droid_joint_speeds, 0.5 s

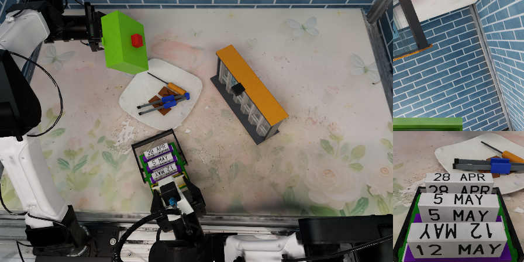R joints 93 108 43 26 63 34, 128 78 91, 87 40 -30, 43 -90 2, 64. L joints 8 133 111 -42 77 -97, 515 213 184, 22 -95 -20, 93 15 32, 3. Camera 14 -2 709, 38 3 -93, 3 -100 -3

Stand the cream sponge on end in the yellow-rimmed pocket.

[0.00, 0.01, -0.01, 0.05, 0.00, 0.00, 0.00, 0.00, 0.00, 0.00, 0.00, 0.00, 0.00, 1.00]
